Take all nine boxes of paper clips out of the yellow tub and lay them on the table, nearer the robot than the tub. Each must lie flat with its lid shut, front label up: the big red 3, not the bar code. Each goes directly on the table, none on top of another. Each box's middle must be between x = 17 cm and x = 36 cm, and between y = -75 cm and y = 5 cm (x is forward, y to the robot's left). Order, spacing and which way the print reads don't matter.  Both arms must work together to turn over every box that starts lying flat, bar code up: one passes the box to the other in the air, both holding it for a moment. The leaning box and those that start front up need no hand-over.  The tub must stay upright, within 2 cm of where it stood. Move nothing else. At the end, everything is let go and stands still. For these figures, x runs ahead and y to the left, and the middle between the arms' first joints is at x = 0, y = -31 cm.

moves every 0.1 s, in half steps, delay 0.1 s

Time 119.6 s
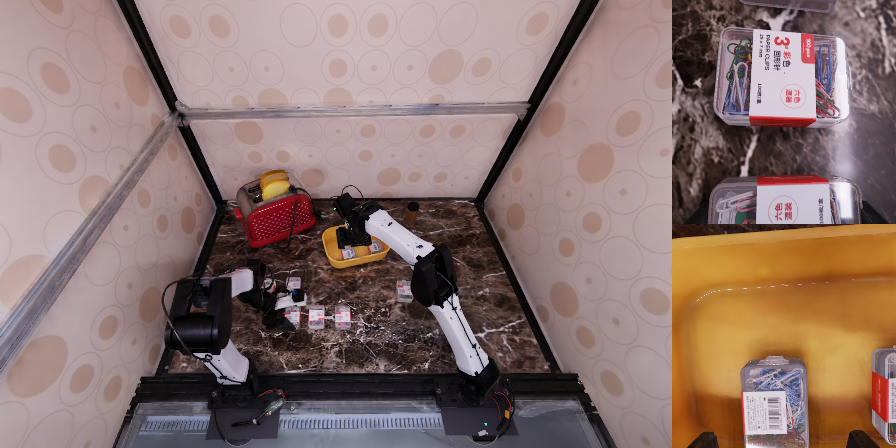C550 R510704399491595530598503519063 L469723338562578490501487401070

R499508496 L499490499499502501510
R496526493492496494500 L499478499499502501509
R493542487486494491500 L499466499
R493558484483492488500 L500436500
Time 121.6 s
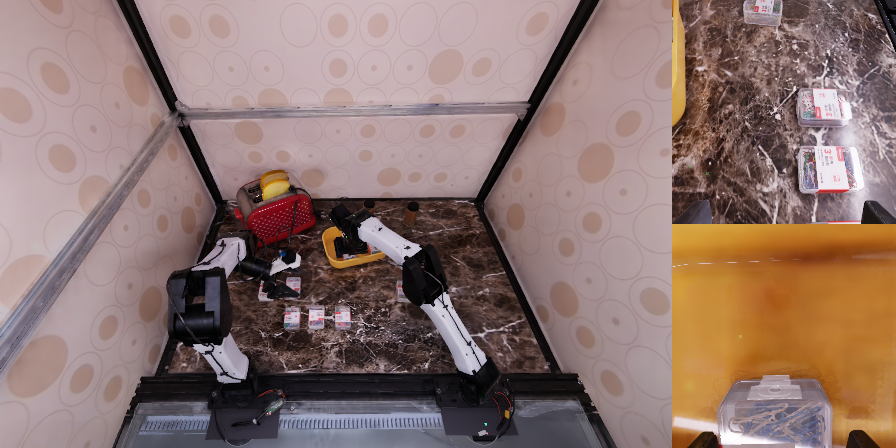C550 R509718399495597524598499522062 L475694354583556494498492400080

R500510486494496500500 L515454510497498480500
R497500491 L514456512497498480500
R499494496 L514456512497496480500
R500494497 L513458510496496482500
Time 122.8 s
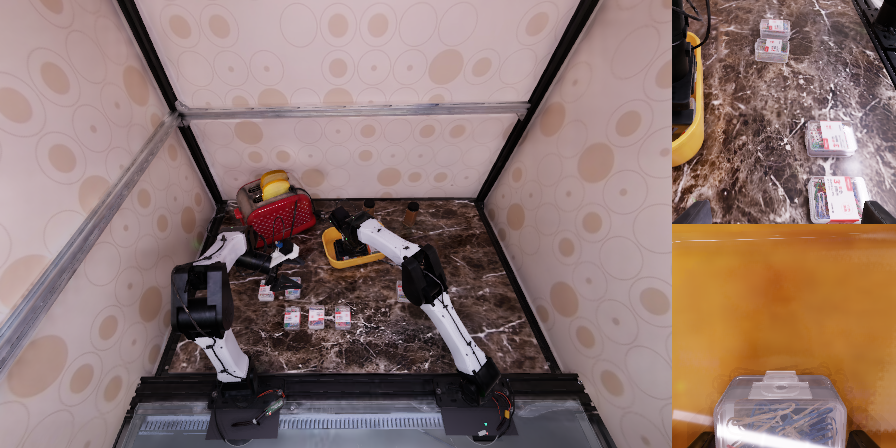C550 R509720397495598522597500523062 L478687358589545495498493400080

R501496499 L500496497
R501496499
R500496500
R500496500
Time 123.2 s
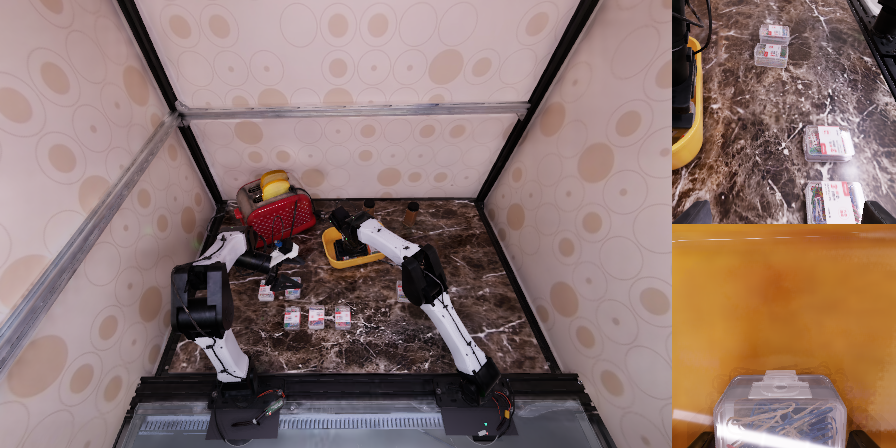C550 R509720397495598521597500523062 L478686357590544495499492400080

R500496500
R500496500
R499496501
R500498503
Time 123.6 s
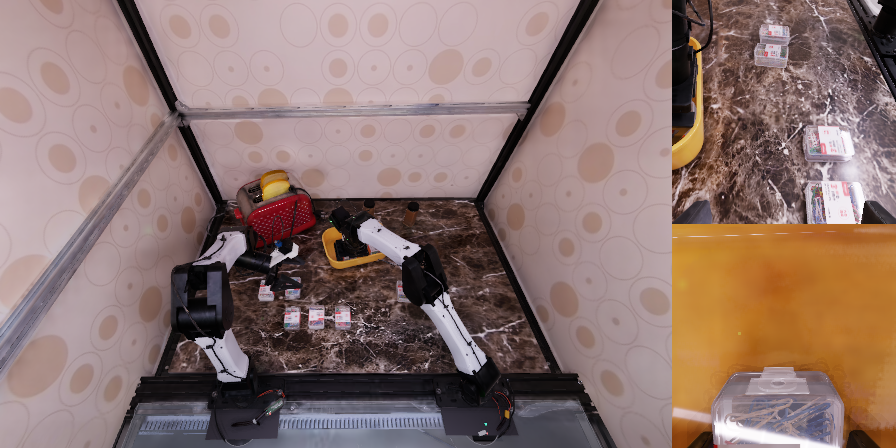C550 R509720397495598521597500523062 L478686357590544495499492400080

R499498504
R497498503
R499498504
hold
R499498504
hold
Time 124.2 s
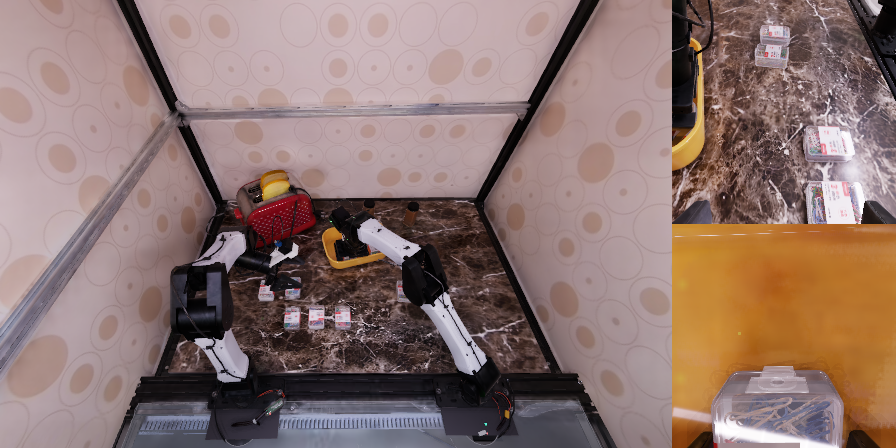C550 R509720397495598521597500523062 L478686357590544495499492400080

hold
hold
R497498503
R499498501
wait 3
R500502500500500500460 L499502501500500500512
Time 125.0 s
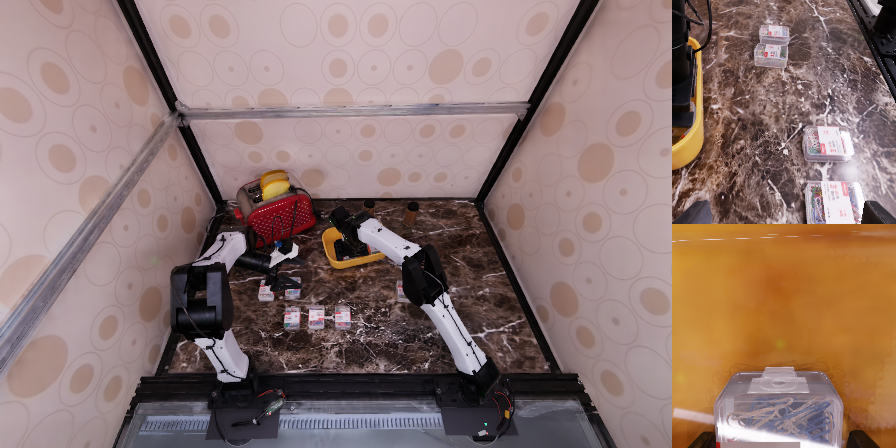C550 R509720397495598521597500523062 L478686357590544495499492400080

R500502500500500500460 L500502500500500500512
R500502500500500500460 L500502500499500501507
R500502500500500500460 L501502501
R500490500504500501460
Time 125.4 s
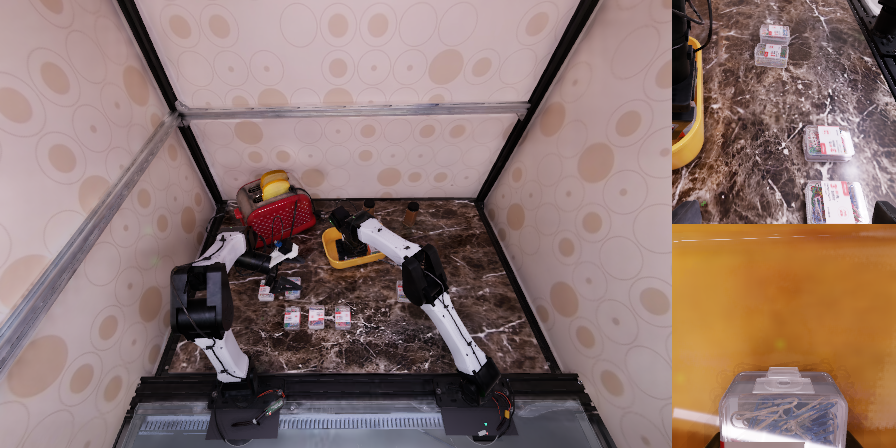C550 R509720397495598521597500523048 L478686357590544495499492400091

R499476501507498504490
R501454501507498504490
R499432504507500504490
R501396510515500510490 L501500501503496500500
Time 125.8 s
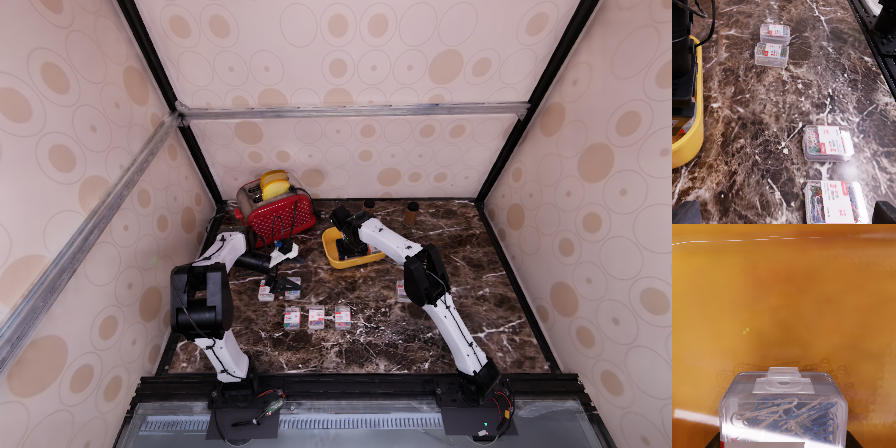C550 R509717396494597522597500524048 L478686357590544495499491400091

R505366514525500517490 L501498501504492499500
R510358499523502536490 L507498502506490497500
R512362486520504553490 L510494504507488496500
R503398469509504569490 L520492509509484492500
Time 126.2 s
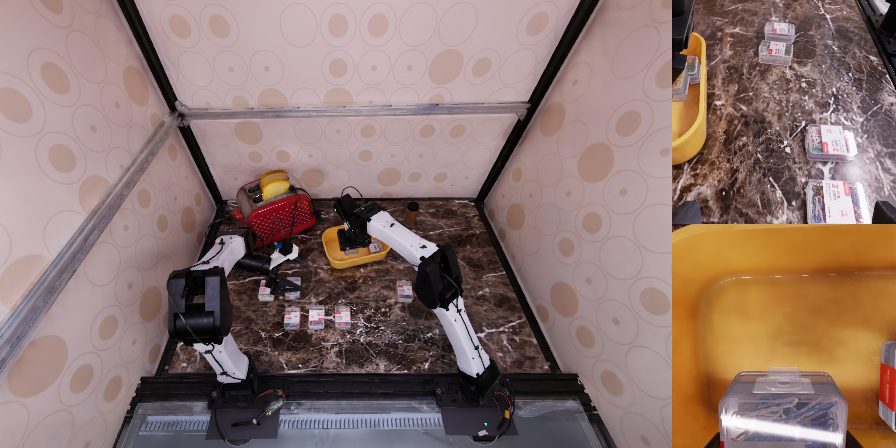C550 R510699395484594531597508525048 L478687357589545499503493400091

R498430466499506582490 L527488513509482486500
R491456462490506590490 L541482516512482478500
R479462459486504595490 L551474523513484471500
R471456456487502599490 L560470528513488462500
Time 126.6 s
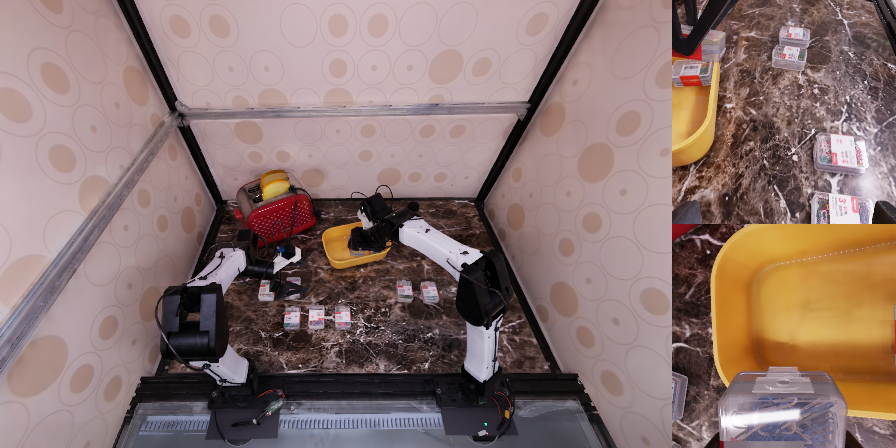C550 R515689386456585530590540519048 L481687357590542508512495401091

R468444456489500600490 L567462532513492456500
R470434454490498605490 L570456535513500454500
R472428454491498606490 L573446535515506452500
R477424453493498605490 L573440535518512455500
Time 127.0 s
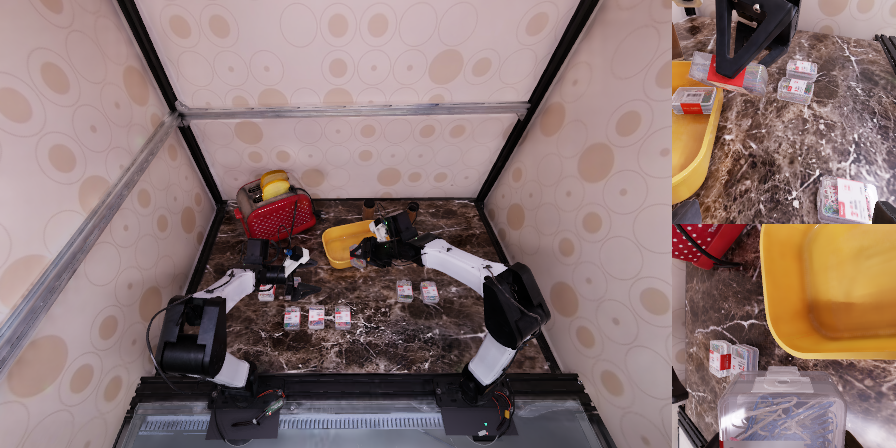C550 R515688375425562525565575508048 L491687358595527513516493402091

R481420452496498602490 L573446529515516458500
R485414459500498592490 L568454521513518465500
R491410464503498583490 L558454514515518469500
R493410476507498568490 L542456506514518478500
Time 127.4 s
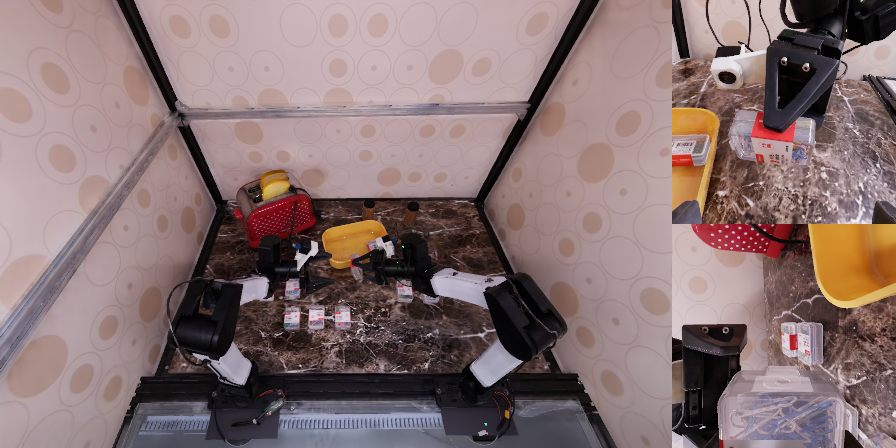C550 R515686366407529523529596497048 L501684362599511508509491401091

R496420482510498557490 L528460503514516483500
R499442490509498538490 L517466503514512489500
R500468494507498524490 L510474504514508492500
R499484496504496513490 L507484502511506495500
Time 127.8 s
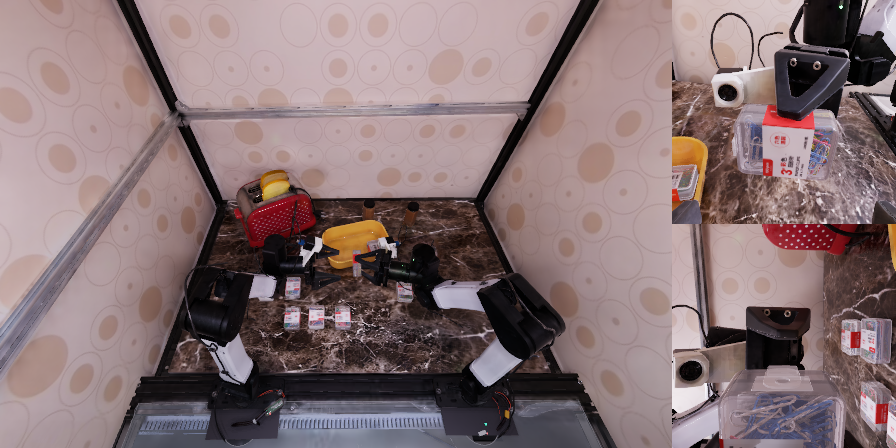C550 R515676364403506526505600498048 L505680363600503503503492400091

R500494497504496507490 L507490502510504496500
R500504497 L506494503509504497500
R500506497 L506494503510504499500
R501506499 L506496503507502499500
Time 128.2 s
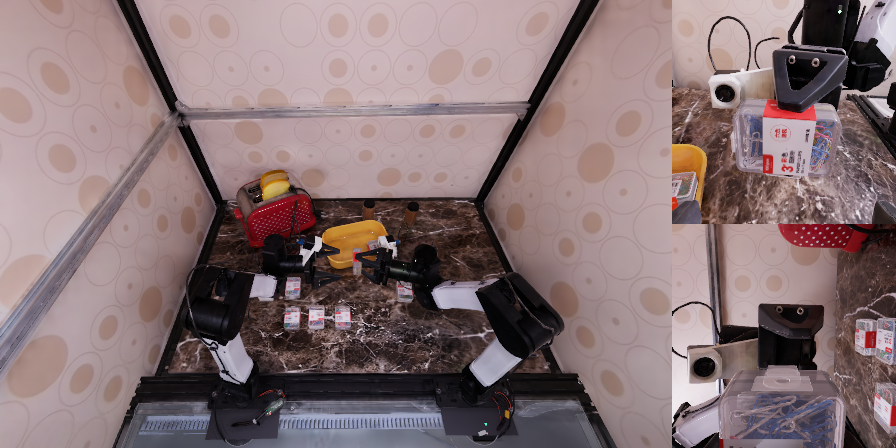C550 R515674364403502525502600499048 L506679363600502501501493400091

R501504499 L503494503507502499500
hold
hold
hold
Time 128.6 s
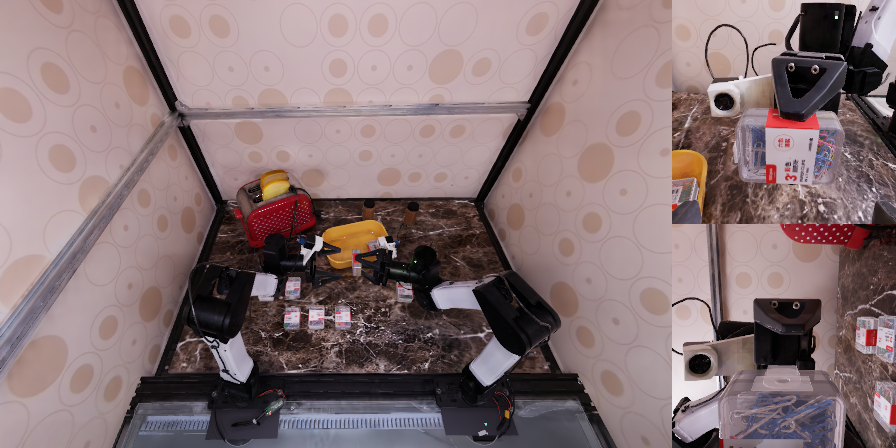C550 R515675363403501523501600500048 L506678363600501500500495400091

hold
hold
L507500502
L514500500
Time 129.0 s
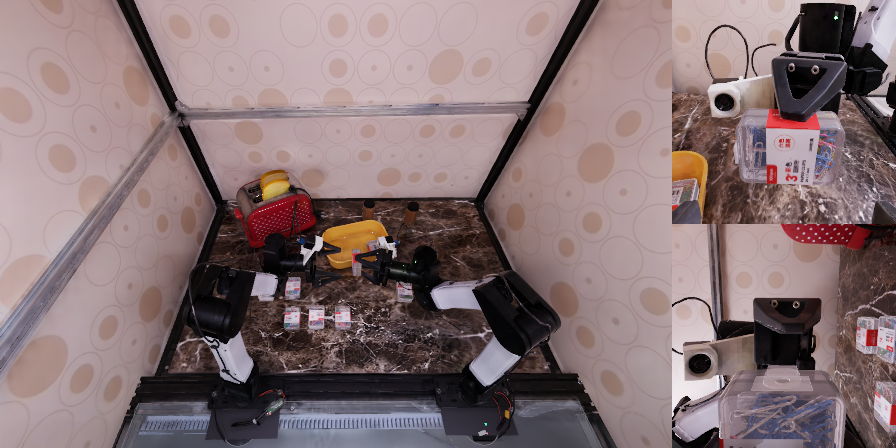C550 R515674363403500523501600501048 L506678363600501500500496400091

L531498500503500500500
L541498502504500499500
L538498505
L531500509501494499500
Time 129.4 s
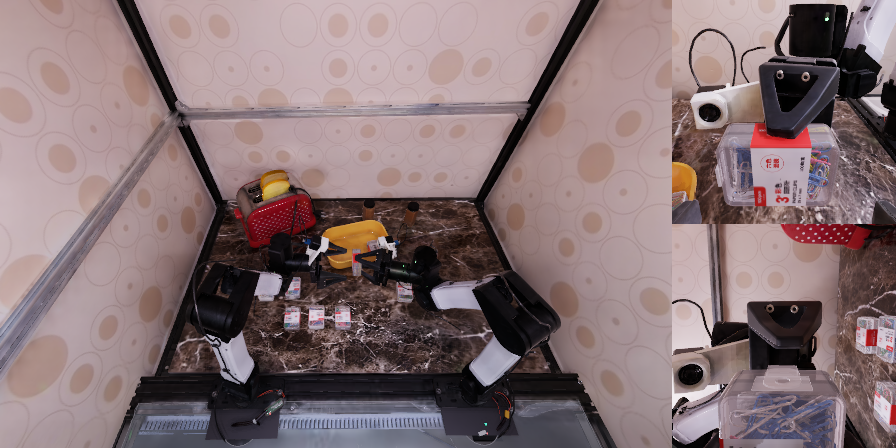C550 R515675363403501523501600500048 L511678361600501496496498400091

L527500510500492500500
L525498512500492500500
L522498512499494499500
L520502512497494500500
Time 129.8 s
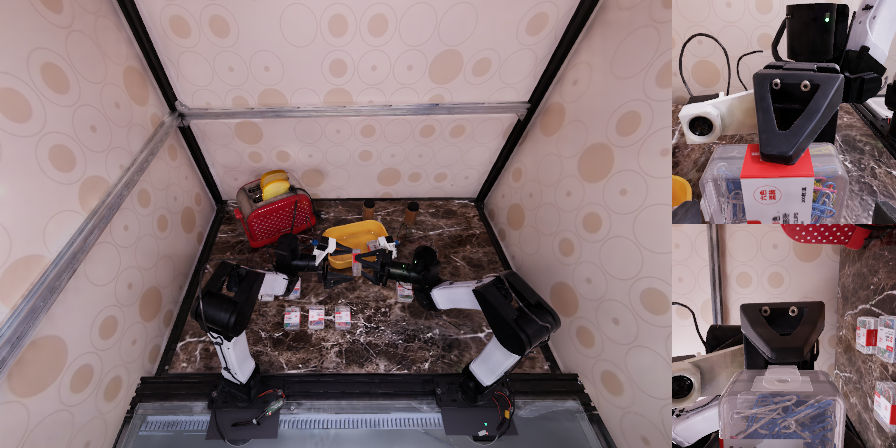C550 R515675363403501523501600500048 L516677361600501496496500400091

L514504512497494500500
L514502509496494501500
L517500509496494501500
L514502509496494501500
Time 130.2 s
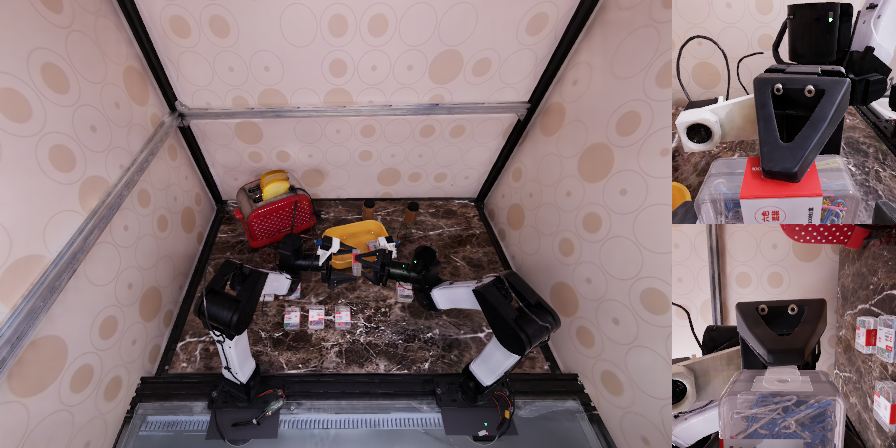C550 R515675363403501523501600500048 L518677361600501496496501400091

L508504509494494500500
L503508509493494501500
L503508509493494501500
L501504507494494500500
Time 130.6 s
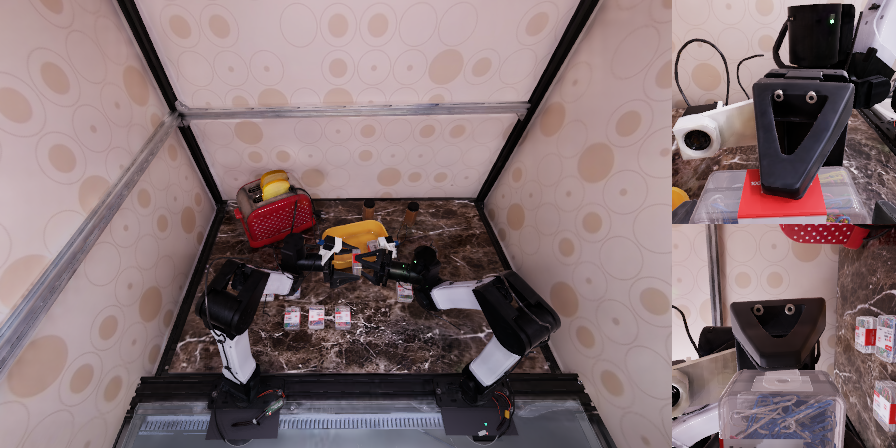C550 R515675363403501523501600500048 L520677361600500496496501400091

L501504507494494500500
L500504506496496501500
L500504503
hold
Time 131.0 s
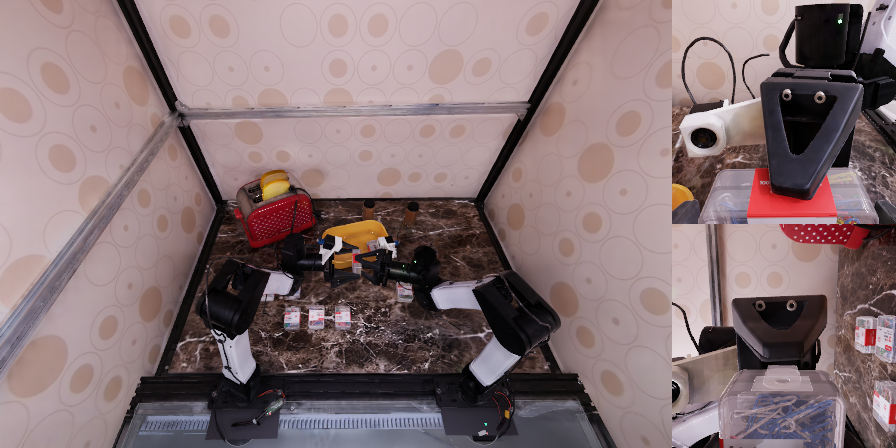C550 R515675363403501523501600500048 L520677362600500498498500400091

hold
hold
hold
hold
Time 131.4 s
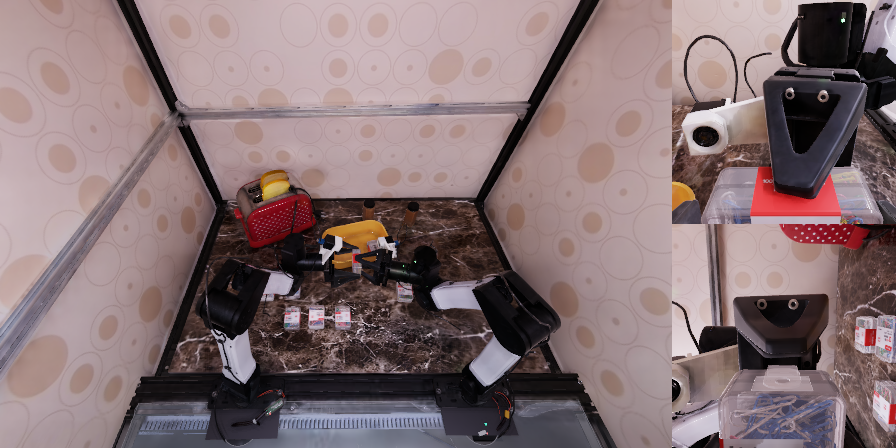C550 R515675363403501523501600500048 L520677363600501499499499400091

L500500497500500500460
L500500497500500500460
L500500497500500500460
L499498499500500500460
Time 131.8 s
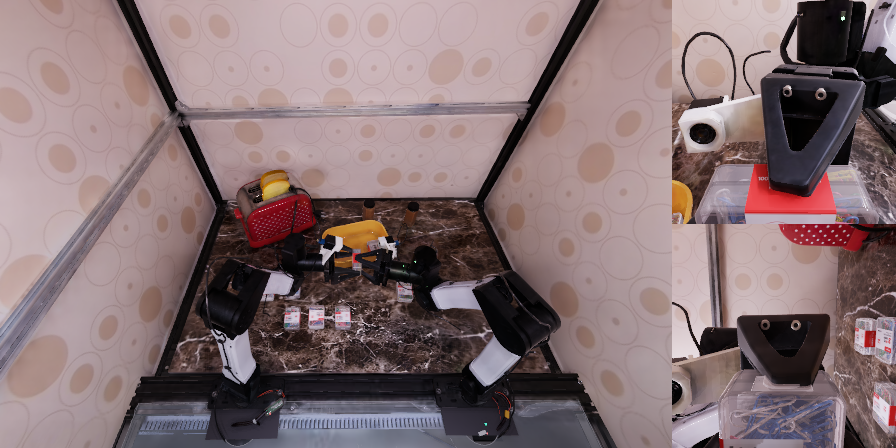C550 R515675363403501524501600500048 L520678362600501498499499400068

L499500499500500500460
L499498499500500500460
hold
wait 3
R500498500500500500514
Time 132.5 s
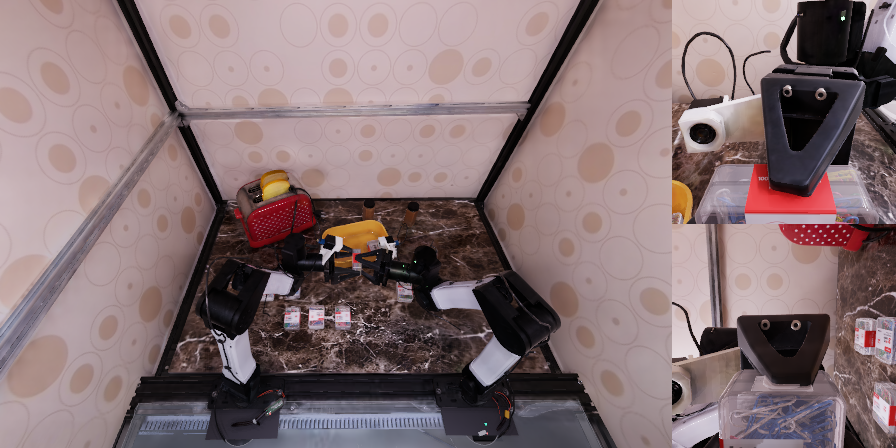C550 R515675363403501524501600500048 L520678362600501498499499400068

R500500500500500500512
R500500500500500500511
L500496500
L500492500
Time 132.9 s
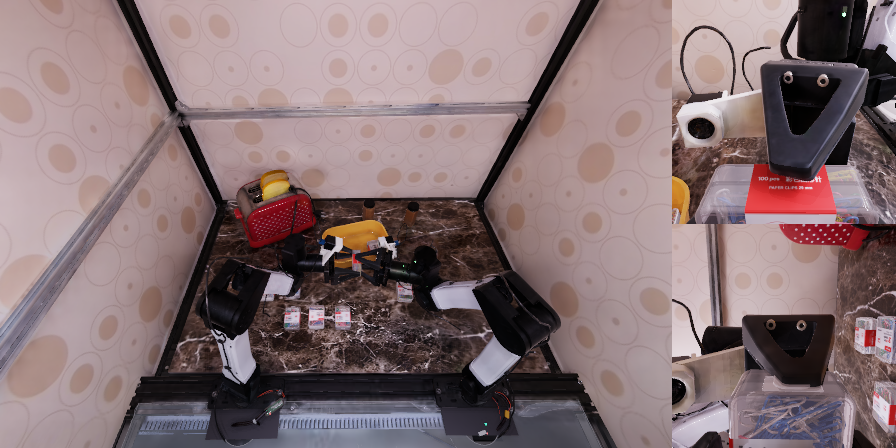C550 R515675363403501524501600500059 L520679362600502499499497400068

L500492500
L500492500
L500492500
R517500500 L499494501
R533500499 L500494503
R565504509502500487500 L484496501
R587502518506498477500 L470496501
R573508535509494452500 L435506491503500514490
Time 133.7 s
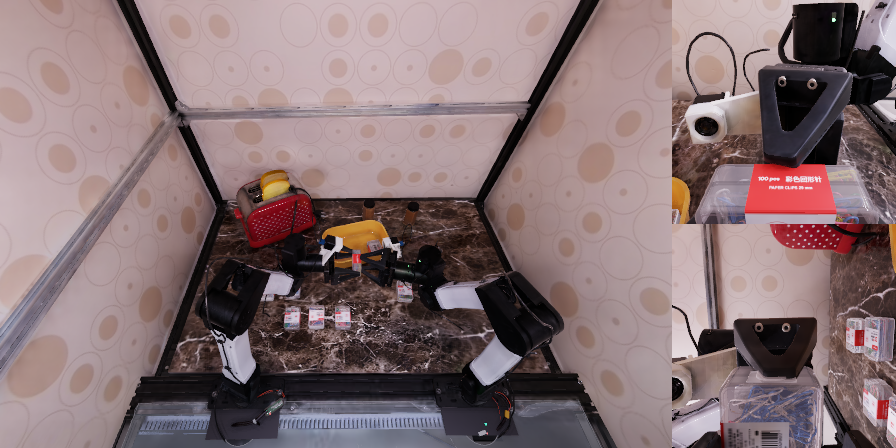C550 R521677365403504525504600499059 L519678362600502499499497400068

R543520545510490429500 L404516482504500530490
R516532546508486414500 L387536464501502552490
R514556537503486402500 L386560449493506571490
R519576540499490392500 L381584437483508586490
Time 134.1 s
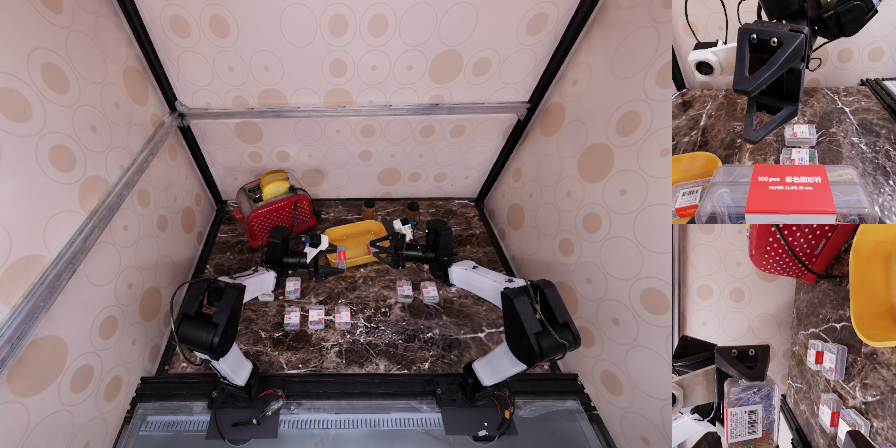C550 R528673375407525527529595510059 L507676363599512505504505400068

R521590539495492385500 L360596421480506600490
R525592529493492384500 L337592407483504614490
R535586522495494385500 L323584393483508623490
R542576526497496388500 L319580380481512630490
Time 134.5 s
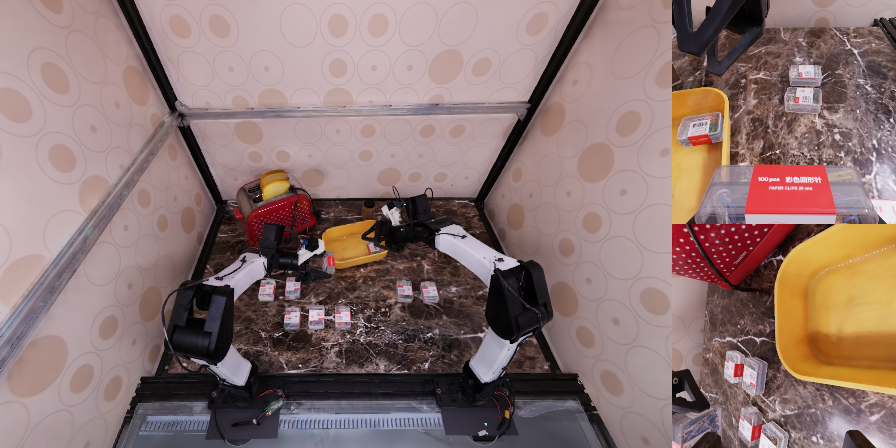C550 R525679386429565526569570516059 L496685363591539509508505400068

R548566535502498390500 L319578374477512628490
R550564543503498391500 L332576376473512621490
R554562550503498391500 L350572392471510606490
R560566556503500402500 L359572412474504597490
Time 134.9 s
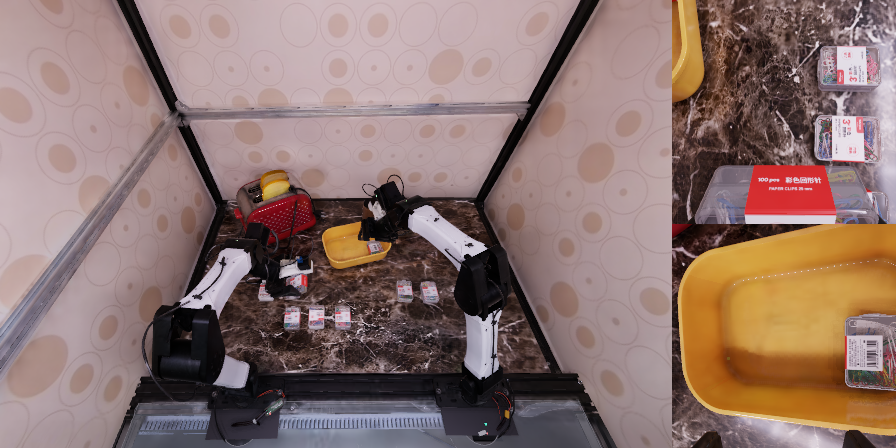C550 R524689396466590528593529521059 L472694352555583509504508400068

R566570556500500414500 L361574420477502592490
R567562538498502438500 L375592426479500582490
R559546526496502459500 L389602435482500570490
R547522505496502476500 L424598456485500548490
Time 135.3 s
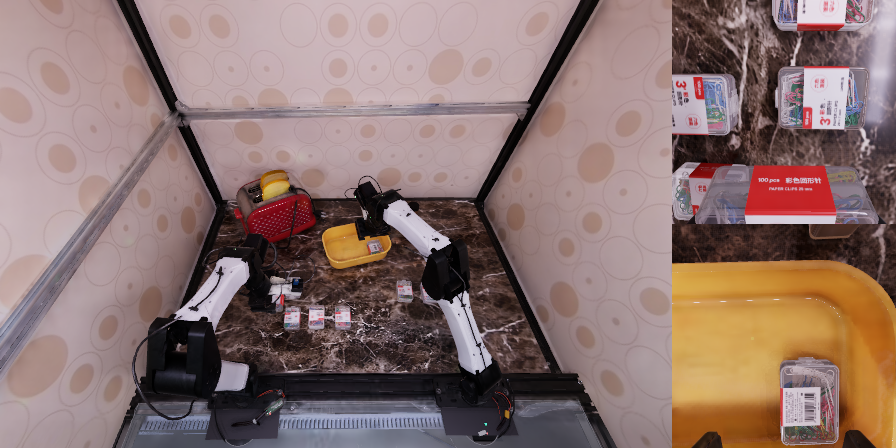C550 R528701406498595530597494523059 L452706343515599504501504400068

R530500505499502487500 L456584478491502528490
R523494503500504492500 L480560494496502513490
R520496500500504492500 L490550496494502506490
R518496499499504493500 L496542490491502503490
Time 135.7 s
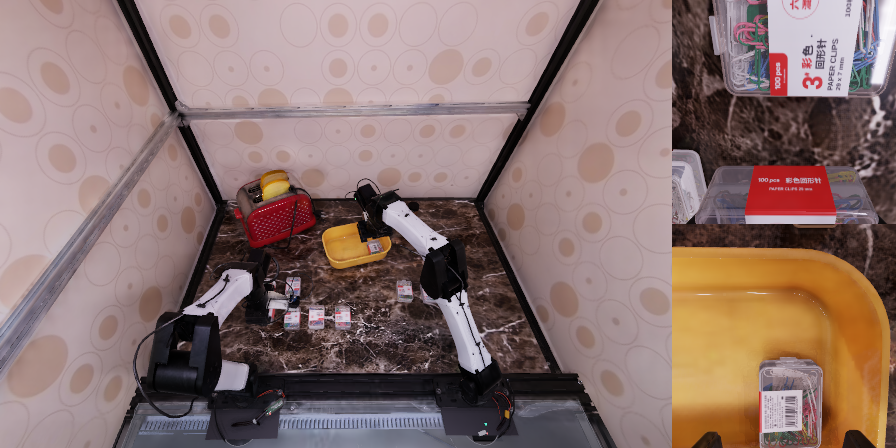C550 R530703406503596529597490524059 L445718340499600503501503400068

R516498499499504493500 L497538486490502501490
R513498499499504496500 L499538482487502501490
R510500499 L499536479487502501490
R507506499 L498530477484502501490
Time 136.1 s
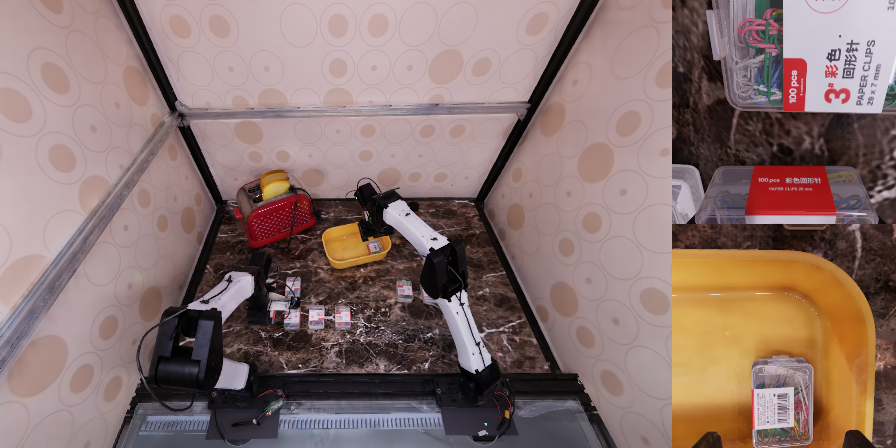C550 R532702406505595530596488523059 L445722341499600505501505400068

R504506499 L499522476484502501490
R501504499 L499518476484502501490
L499516473484502501490
L499514473484502501490
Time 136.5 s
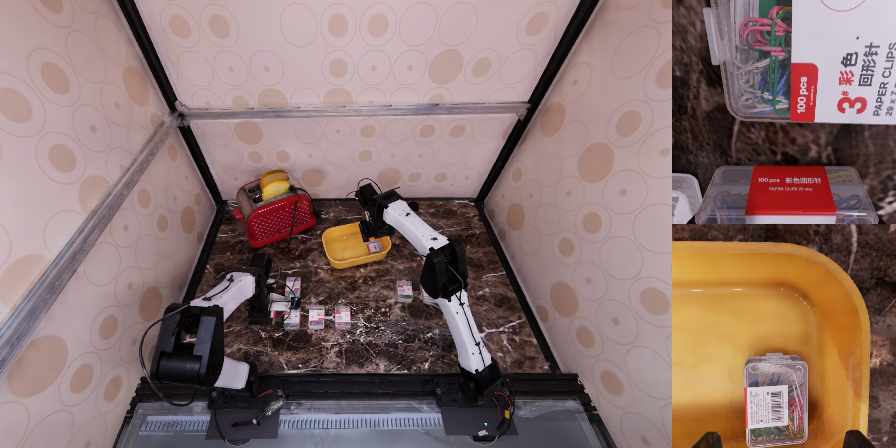C550 R533702406506596529596487523059 L445723342499600506501506400068

L499514470483502500490
L499512470484502501490
L500508475489500500490
L499504482492500500490
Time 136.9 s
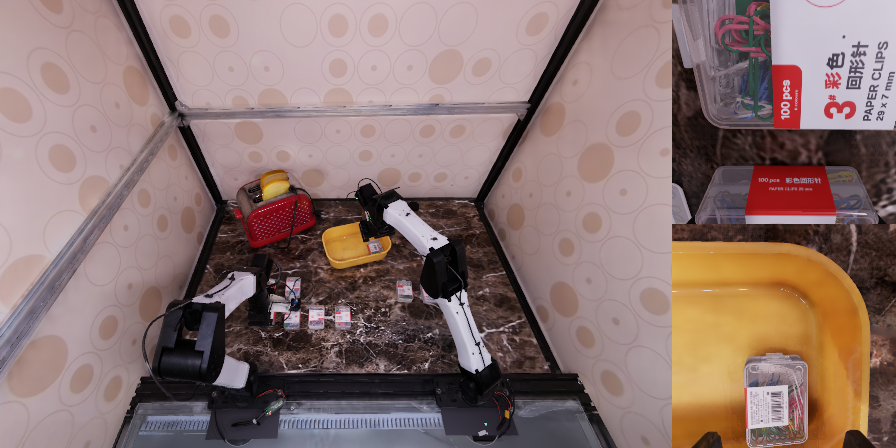C550 R533702406506596529597487523059 L444724340498600502501502400068

L502504487494500500490
L502502490
L502502493
L502502493
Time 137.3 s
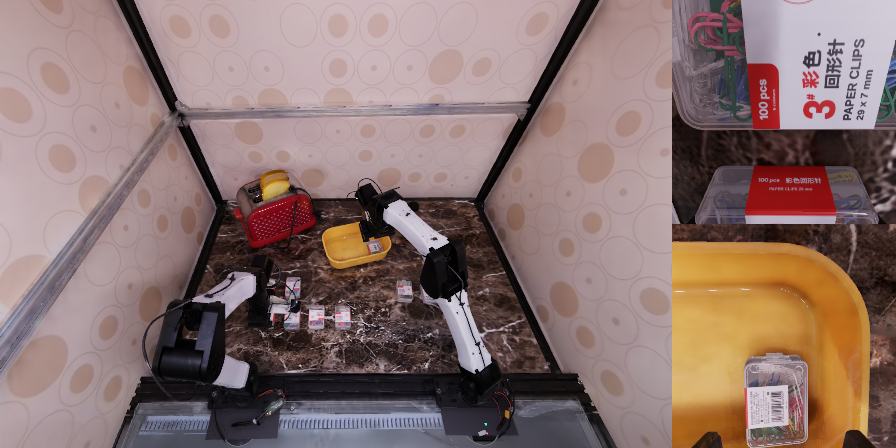C550 R533702406506596529597487522059 L444725339498600500501500400068

R500506500499500499500 L501494496497500500514
R500512500497500497500 L500486497497500500513
R500530500493500496500 L500474497497500500511
R503546500487500493500 L500462508
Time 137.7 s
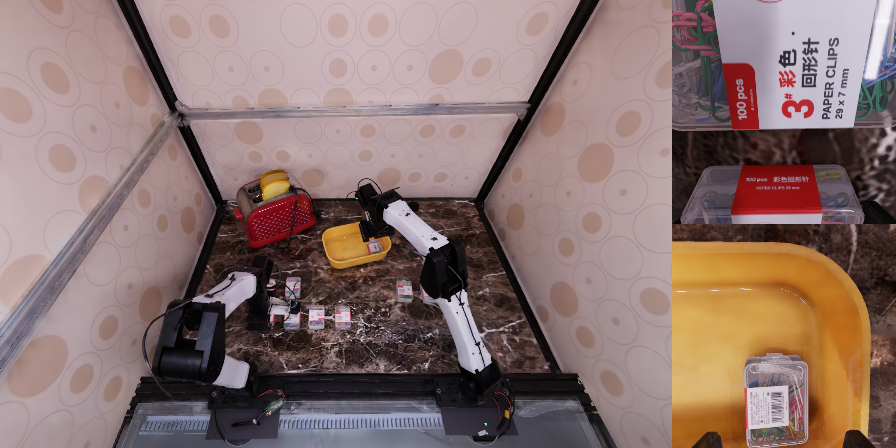C550 R533703406507596528597487522059 L444724337497600497500497400079

R504552501485500493500 L503434517506500497500
R506550500486500494500 L505410523510500496500
R507536496489498494500 L505408523510498496500
R504524496492498497500 L517408523509498486500
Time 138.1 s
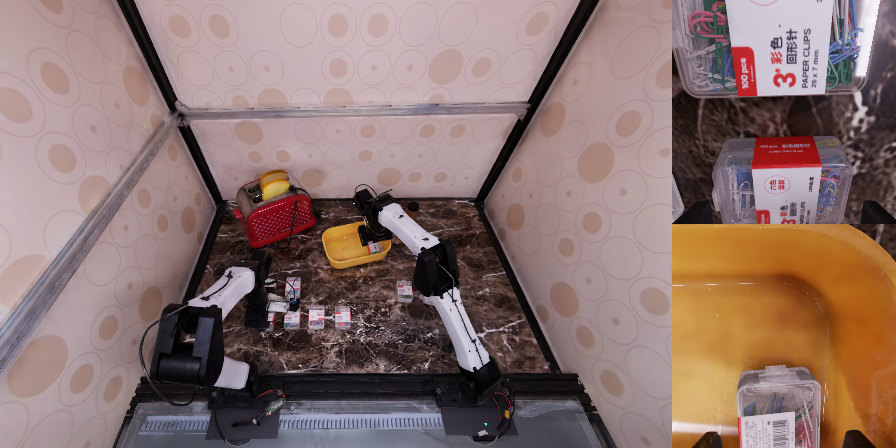C550 R533712407510597522596485523059 L444717338497600496500496400079

R500518497 L529414522505498479500
R499514499 L532422522505500476500
R499520499 L546430530505500465500
R500528497 L556440535505500456500
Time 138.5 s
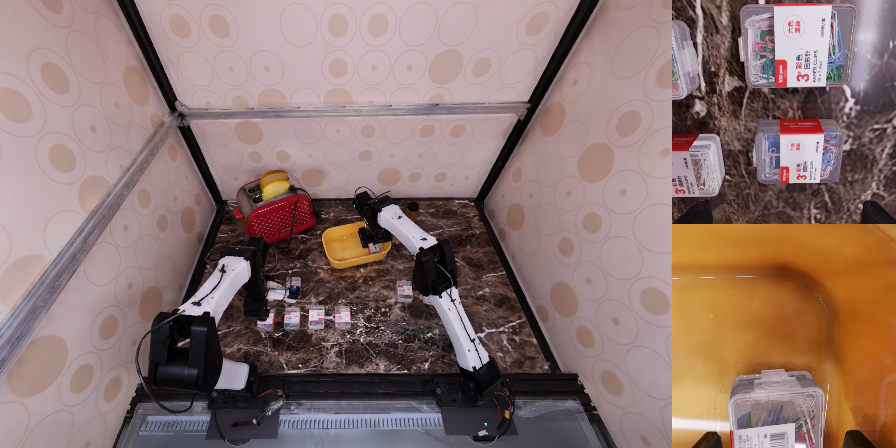C550 R533715407511597521596484523059 L448705341505600497500497400079

R499528496 L564446543504498449500
R497520500 L570450549505498445500
R496510501 L573448552507498444500
R497502503 L574446553507498441500
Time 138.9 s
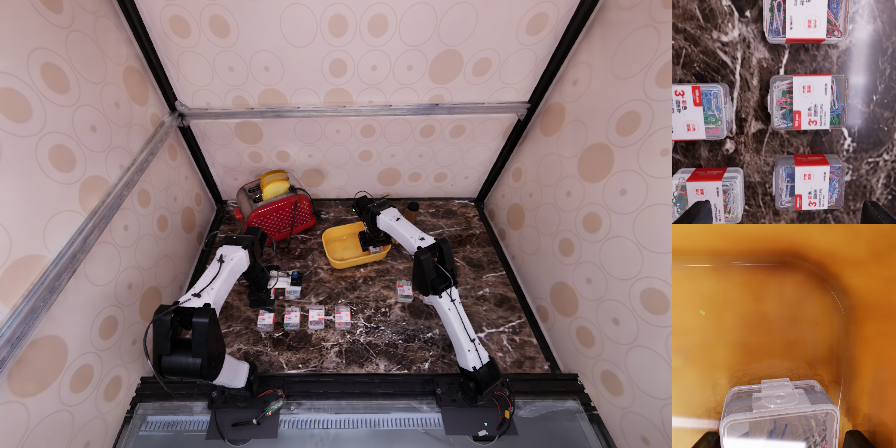C550 R534719406512597519596484523059 L457700345526596495500495400079

L571444553508498442500
L566446551509498446500
L554452545511498453500
L546454542512498461500
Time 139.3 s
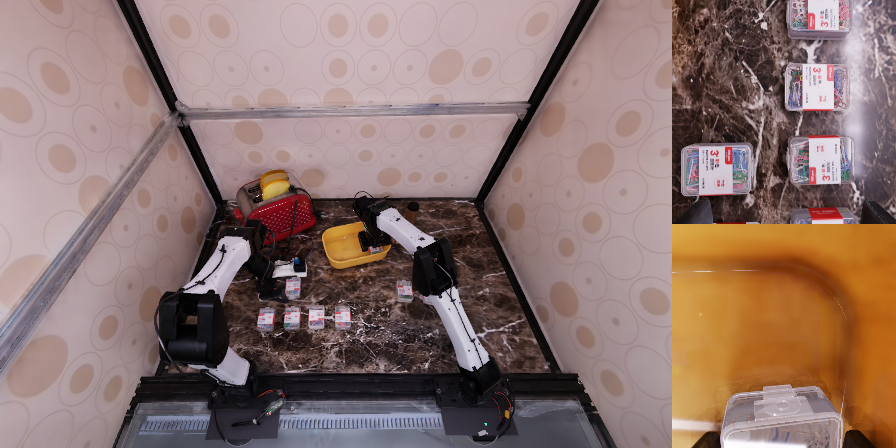C550 R534720407511597520596484523059 L467695349548588494500493400079

L538458542512498466500
L533460543513498471500
L528464543515498475500
L525466540514498478500
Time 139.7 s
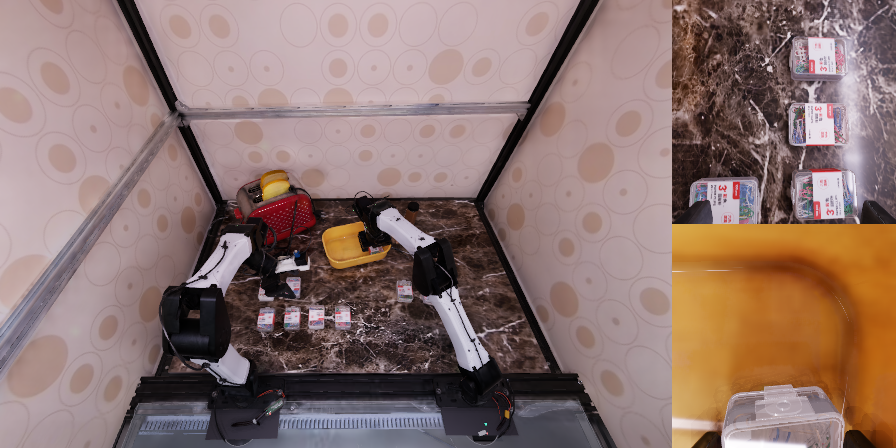C550 R534720406511597520596484524059 L472692351559580493500492400079

L519468537514498480500
L518468538514496480500
L519468540514496480500
L518470538516496482500
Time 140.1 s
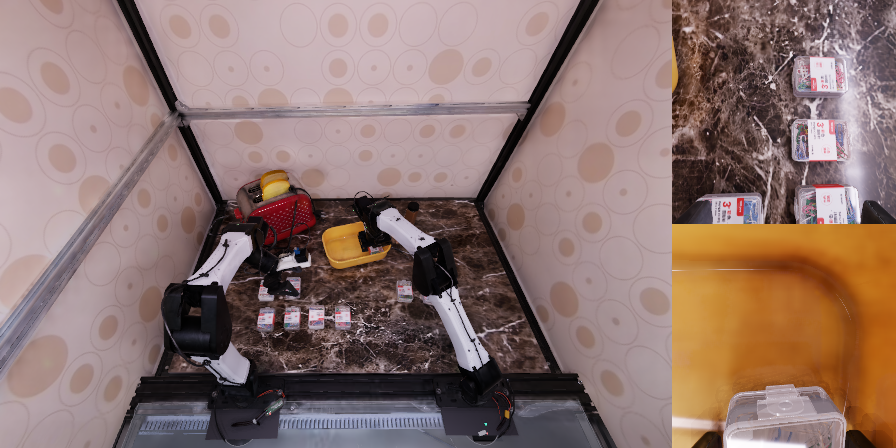C550 R533720406511598519596485524059 L475691352564577493499492400079

L514472537514498486500
L509474533514498489500
L508476531513498490500
L507476530513498490500
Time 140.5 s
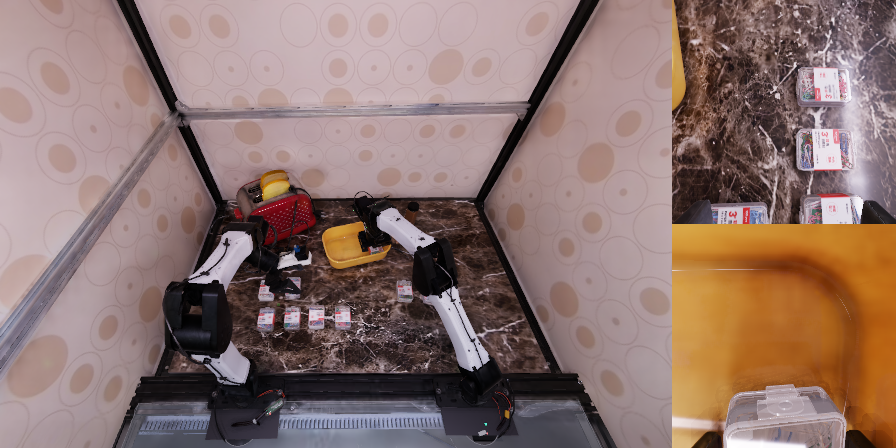C550 R533720406511598519596485524059 L476690354567574494499492400079

L505476528513496490500
L505480526513496493500
L501488516507498496500
L498492510
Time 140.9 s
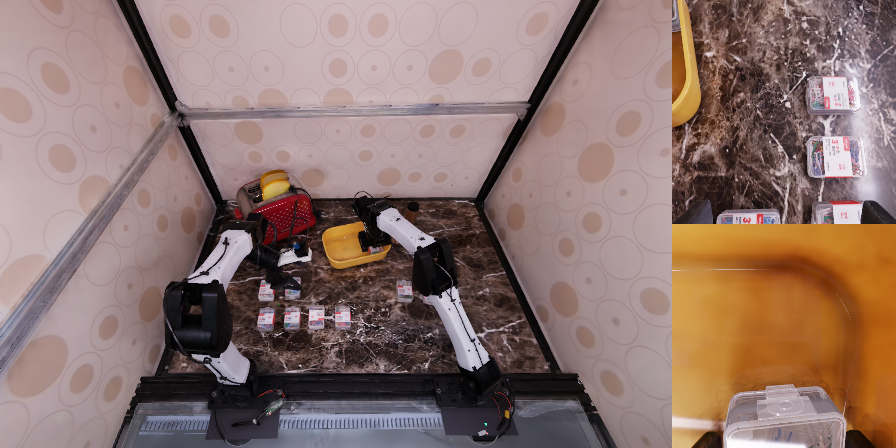C550 R533720406511598519596485524059 L477688356569572497499497400079

L497494506
hold
hold
hold
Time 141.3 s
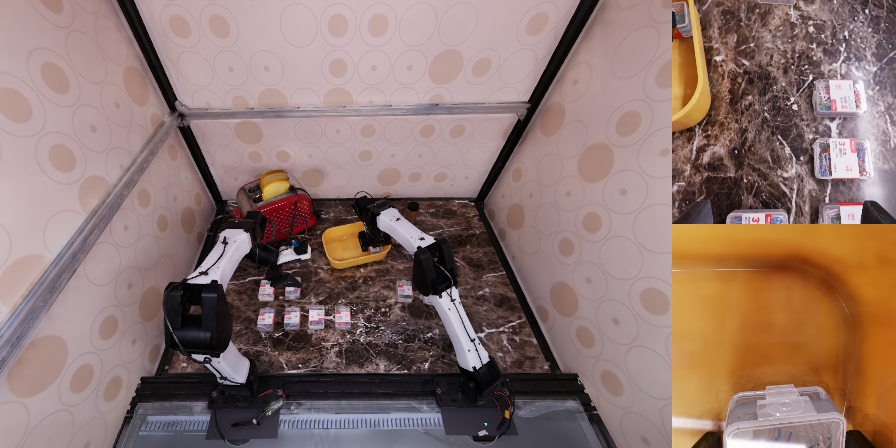C550 R533720406511598519596485524059 L477686358570572499500498400079

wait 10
R500500500500500500460 L500502497500500500512
R500502500500500500460 L500502497500500500512
R500502500500500500460 L500502497500500500507
R500502500500500500460
